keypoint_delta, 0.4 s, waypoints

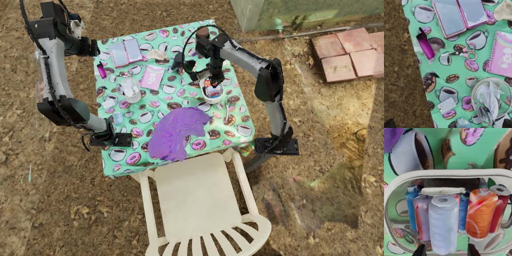R 105 888 579, 1 100 -8, -21 8 97, 37. L -427 696 601, 2 89 45, 100 -2 -2, 93. Camera 997, 0 93 36, 100 0 0

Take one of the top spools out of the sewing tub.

R508502515494490474491501472 L500500500
